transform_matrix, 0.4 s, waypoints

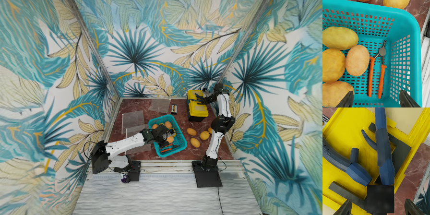R 526 -392 209, 45 14 -88, 45 -89 9, 65. L 153 4 156, 14 -54 -83, -91 -40 11, 57. Camera -107 58 905, 62 -2 -78, -1 -100 2
right matrix: 0.771 0.447 0.454 0.526 0.433 -0.890 0.141 -0.392 0.468 0.088 -0.879 0.209; gripper: 0.065
left matrix: 0.390 -0.910 0.141 0.153 -0.739 -0.401 -0.542 0.004 0.549 0.107 -0.829 0.156; gripper: 0.057

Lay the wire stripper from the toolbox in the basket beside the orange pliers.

right matrix: 0.779 0.444 0.442 0.530 0.429 -0.892 0.140 -0.388 0.456 0.080 -0.886 0.196
left matrix: 0.471 -0.865 0.171 0.170 -0.708 -0.486 -0.513 0.070 0.526 0.121 -0.842 0.182; gripper: 0.058
